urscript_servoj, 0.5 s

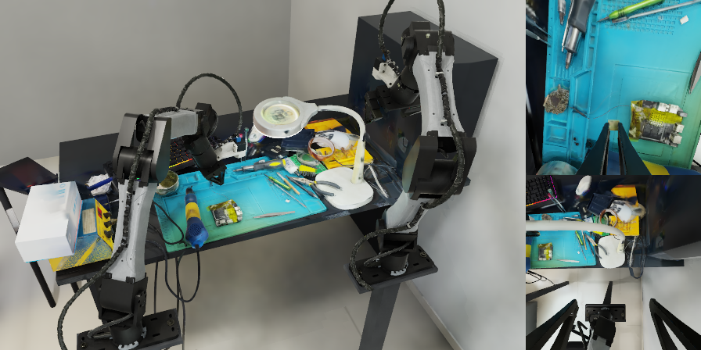R joints -22 64 91 -91 -11 -20, 195 -355 318, 47 1 -88, 1 -100 0, 93. L joints -32 127 103 -50 13 46, 399 18 65, 11 -34 -94, -98 -18 -5, 13. Camera -601 208 854, 76 -24 -61, -31 -95 0
servoj([-0.3905, 1.1102, 1.5949, -1.5953, -0.1896, -0.3529]) # right
rq_move(0) # right
servoj([-0.5525, 2.2166, 1.7937, -0.8684, 0.2311, 0.8097]) # left
rq_move(220) # left

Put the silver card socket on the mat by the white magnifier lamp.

servoj([-0.6781, 2.1667, 1.7425, -0.6604, 0.2901, 0.6291]) # left
rq_move(232) # left
